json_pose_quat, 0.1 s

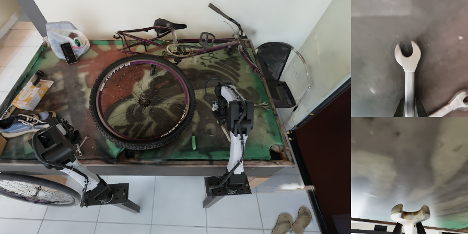R 348 -336 59, -34 -9 -94, 27 -96 -1, 13. L 311 532 14, 25 13 -96, 45 -89 -1, 10. Camera -171 -30 978, 54 -3 -84, -7 -100 -1
{"right": {"position": [0.348, -0.336, 0.059], "rotation": [0.020, 0.975, 0.133, -0.177], "gripper": 0.013}, "left": {"position": [0.311, 0.532, 0.014], "rotation": [0.036, -0.963, -0.227, -0.138], "gripper": 0.010}}

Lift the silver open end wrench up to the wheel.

{"right": {"position": [0.344, -0.345, 0.044], "rotation": [0.004, 0.981, 0.007, -0.194], "gripper": 0.000}, "left": {"position": [0.307, 0.528, 0.009], "rotation": [0.029, -0.965, -0.228, -0.128], "gripper": 0.000}}
